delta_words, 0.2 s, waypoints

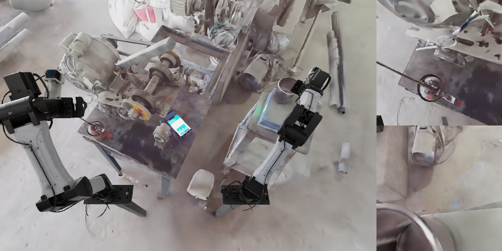R 592 860 694, 23 68 69, 87 18 -46, 12. L -409 612 410, 1 78 63, 100 -1 0, 95. Camera 978, 1 88 48, 100 -1 0

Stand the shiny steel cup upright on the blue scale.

R left 2 down 1 near 2 tipnear 1 tipleft 1 close 12
